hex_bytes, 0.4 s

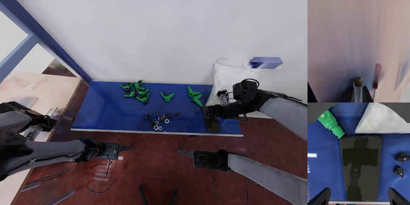R 357 493 161, 0 99 12, 100 1 -5, 91. L -645 497 101, -65 76 1, -76 -64 13, 13. Camera 562, -1 90 44, 100 2 0

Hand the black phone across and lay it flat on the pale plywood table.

7FF8028018008008000067F78028037FA7F17FAFFE
